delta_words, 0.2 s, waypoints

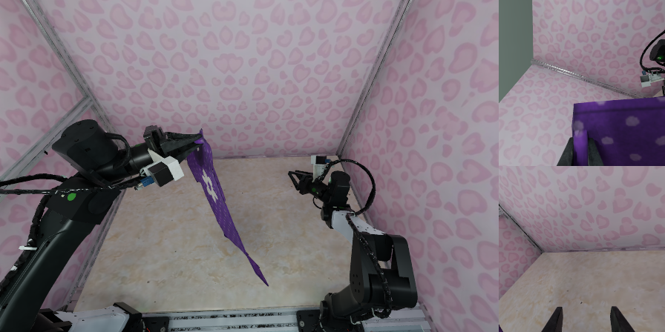R 162 612 517, -63 13 77, 71 50 50, 40. L -116 288 340, 93 -8 36, 18 95 -26, 11. Camera 832, -1 74 67, 100 2 0

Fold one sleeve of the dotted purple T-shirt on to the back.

R left 26 up 20 away 8 tipnear 1 ccw 11 tipleft 9 close 3 L right 8 up 2 away 2 tipaway 1 cw 11 tipright 6 close 11
